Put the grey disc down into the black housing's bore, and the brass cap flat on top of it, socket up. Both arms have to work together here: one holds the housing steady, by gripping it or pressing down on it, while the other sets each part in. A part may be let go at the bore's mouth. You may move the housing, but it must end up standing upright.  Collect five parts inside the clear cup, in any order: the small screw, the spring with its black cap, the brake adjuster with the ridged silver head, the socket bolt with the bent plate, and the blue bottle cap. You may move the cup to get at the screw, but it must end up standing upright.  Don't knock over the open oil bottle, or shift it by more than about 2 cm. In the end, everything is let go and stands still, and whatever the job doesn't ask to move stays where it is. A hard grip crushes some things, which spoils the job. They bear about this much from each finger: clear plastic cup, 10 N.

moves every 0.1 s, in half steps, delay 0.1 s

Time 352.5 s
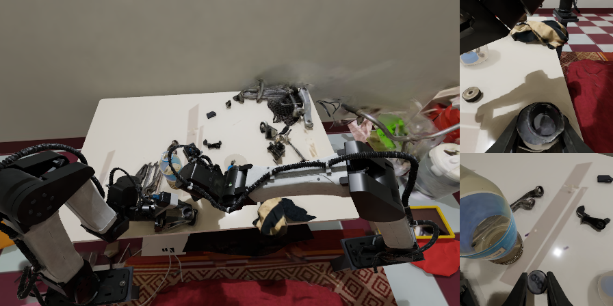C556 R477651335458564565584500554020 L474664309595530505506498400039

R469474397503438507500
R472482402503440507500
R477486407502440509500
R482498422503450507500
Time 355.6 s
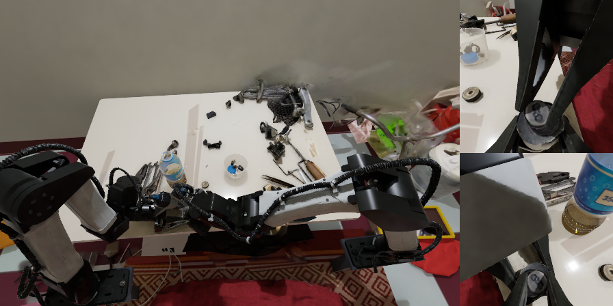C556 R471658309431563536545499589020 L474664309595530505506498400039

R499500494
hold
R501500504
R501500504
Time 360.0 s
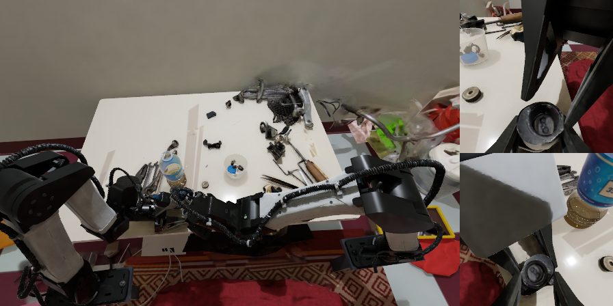C556 R473658308434566536546498589033 L474664309595530505506499400039

R499446506502500511500
R497444505504502511500
R499452506502502511500
R499470506503502507500
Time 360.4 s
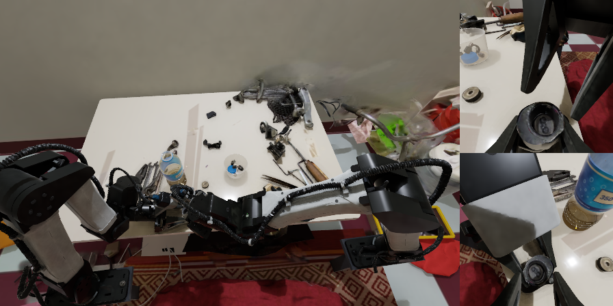C556 R473655307433565536546498589033 L474664309595530505506499400039

R501492506
R503506505
R501508504
R501508504
R501506504
R501506504
R502506502
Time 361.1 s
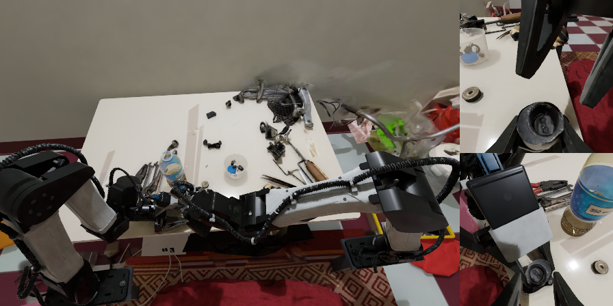C556 R472650308431563536546500589033 L474664309595530505506499400039

R502506502
R502508502
R502508500
R500506500
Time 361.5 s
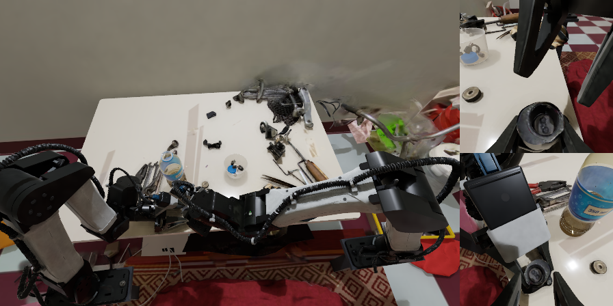C556 R472650308431562537546499589033 L474664309595530505506498400039

R500506500
R500506500
R500506498
R500506498
R500506500
R502508500
R506498528502510509500
R511488555506520518500
R519498572508530520500
R525504585509536522500
R520500570506532520500
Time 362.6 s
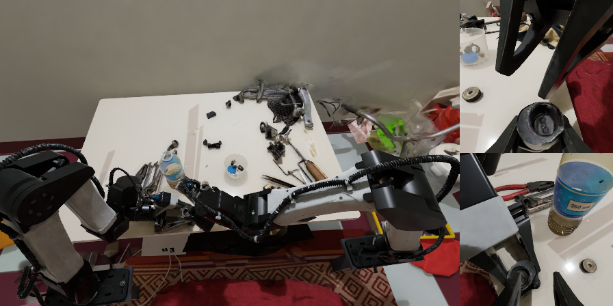C556 R474652312432559542551498586033 L474664309595530505506498400039

R523508564506530518500
R524512560505530515500
R528522559503528513500
R524524550502524509500
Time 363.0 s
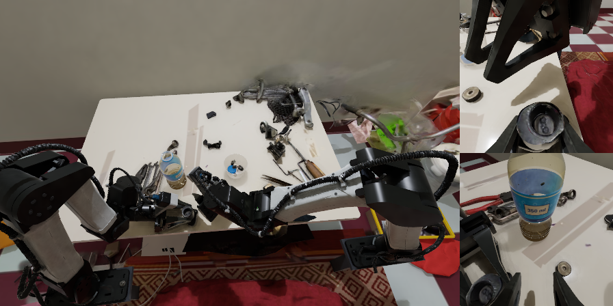C556 R479653323435551556564498577033 L474664309595530505506498400039

R516526540503518507500
R508524530501514506500
R505526524499512506500
R508526522499510504500
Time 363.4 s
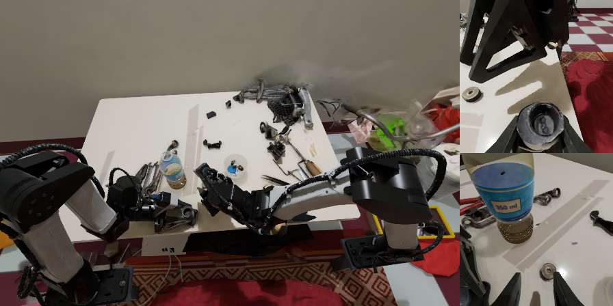C556 R482657329438549562570497572033 L474664309595530505506498400039

R508526522500510502500
R506524520498510502500
R506524520498508502500
R506522518498508502500
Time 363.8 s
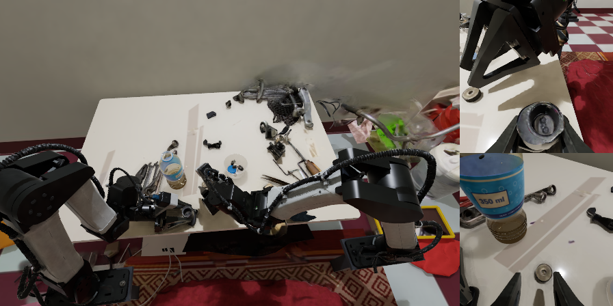C556 R482660331440548564572497570033 L474664309595530505506498400039

R504518517497508503500
R503516513498506502500
R504514509498506502500
R503512507
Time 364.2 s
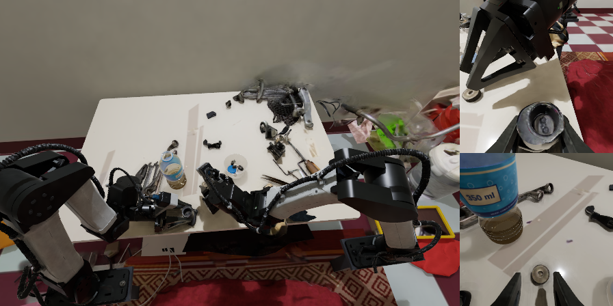C556 R482661332441548565573497569033 L474664309595530505506498400039

R503510507
R503512507
R503512507
R503510507
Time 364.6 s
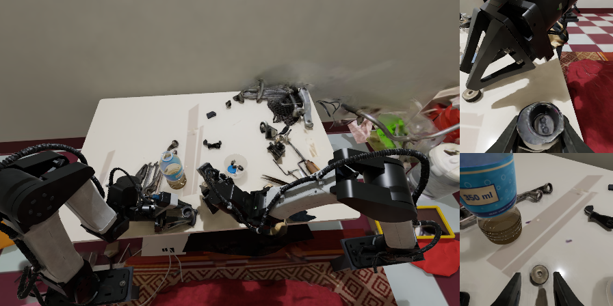C556 R483661332441547565573497568033 L474664309595530505506498400039

R501504504
hold
hold
hold
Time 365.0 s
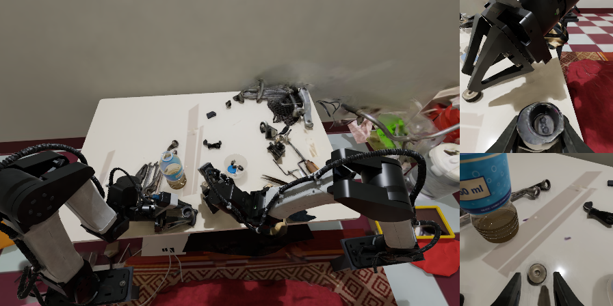C556 R483663333442548566574498567033 L474664309595530505506498400039

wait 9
R495506505
R494514509
R492518510
R492510509
R489504506
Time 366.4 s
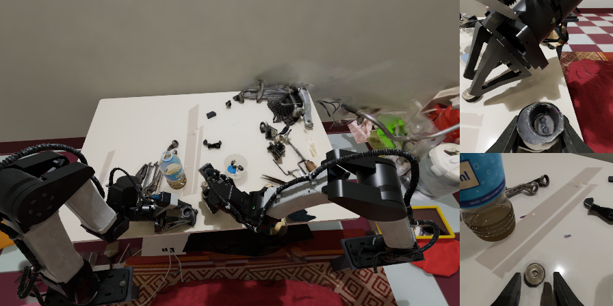C556 R483666334443549566575497566033 L474664309595530505506498400039

R487500505
R486504507
R488510508
R489508504
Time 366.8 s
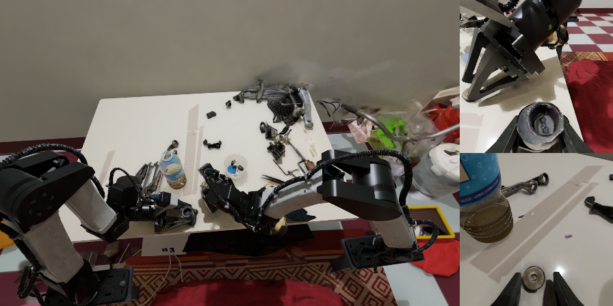C556 R483667335443549567575498566033 L474664309595530505506498400039

R489500502
R490494498502494502500
R490494498500494502500
R490494498
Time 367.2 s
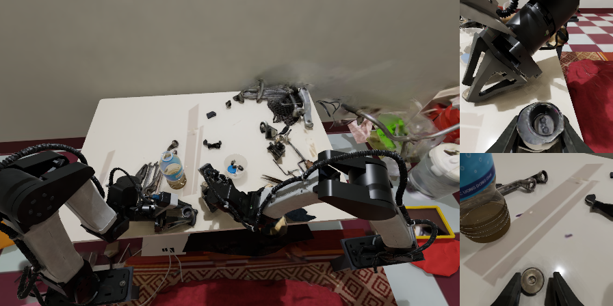C556 R483668336444549567576498565033 L474664309595530505506498400039

R491496496
R491496496
R493496496
R495498497
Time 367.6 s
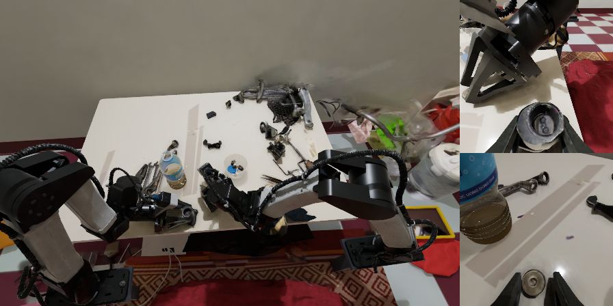C556 R482668336443548566575498566033 L474664309595530505506498400039

hold
hold
hold
hold
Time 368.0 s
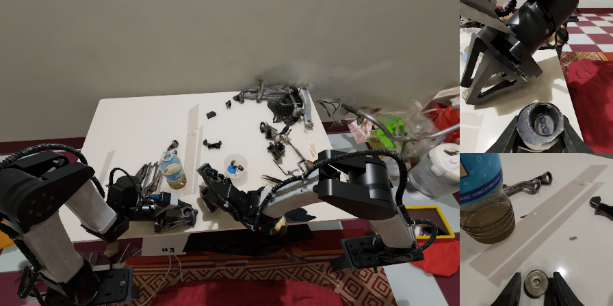C556 R481668336442549565574498567033 L474664309595530505506498400039

hold
R500498500502502500495
R500498502502502500495
R500500500500502500490
R502500500500502500490
R504502501500502500490
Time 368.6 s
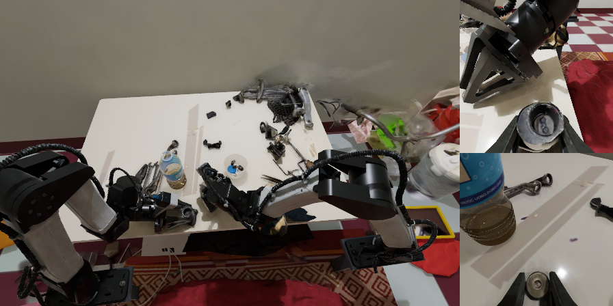C556 R481667336441548565574499567024 L474664309595530505506498400039

R504502501500502500490
R504502501500502500495
R504504501500502500495
R504502501500500500495
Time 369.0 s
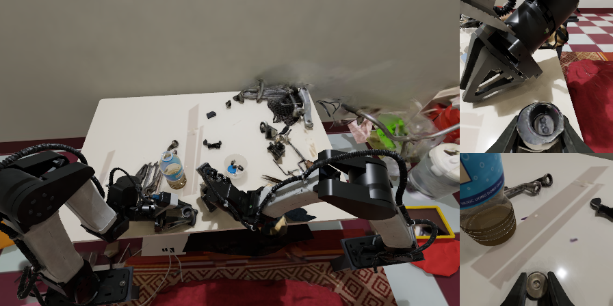C556 R481667336441548565574499567022 L474664309595530505506498400039

R504502501500500500505
R504502501
R504502501
R504504501
R504504501
R504504499
R504506499
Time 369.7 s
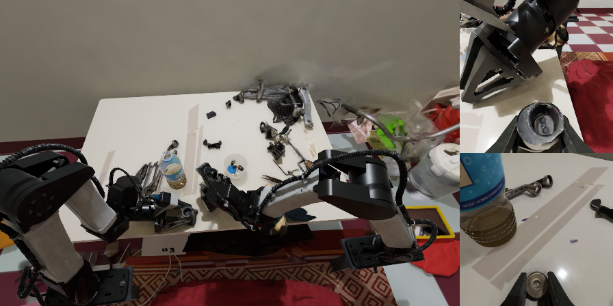C556 R481667336441548565574499567022 L474664309595530505506498400039

R504506499
R504504501
hold
hold
R503472497
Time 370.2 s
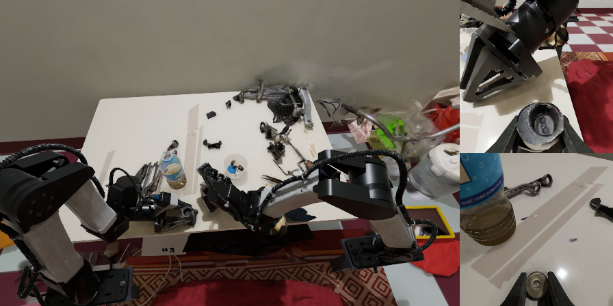C556 R481667336441548565574499567022 L474664309595530505506498400039

R502442492500496498500
R496420481500484498500
R490396469500472498500
R476392450500472502500
R471404436500476502500
